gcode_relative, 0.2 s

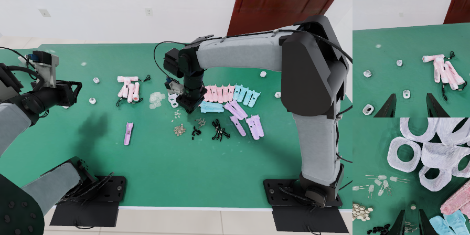R 281 4 24, -1 -1 -100, 80 -61 -1, 20. L 292 398 146, 88 -11 -45, -12 -99 0, 43. Camera -68 43 522, 53 3 -85, 2 -100 -2

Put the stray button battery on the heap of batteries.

T1 G91 G1 X0.8 Y0.2 Z-2.0 A-0.2 B0.2 C-0.4 S19.8
T2 G91 G1 X0.0 Y0.0 Z0.0 A0.0 B0.0 C0.0 S43.5
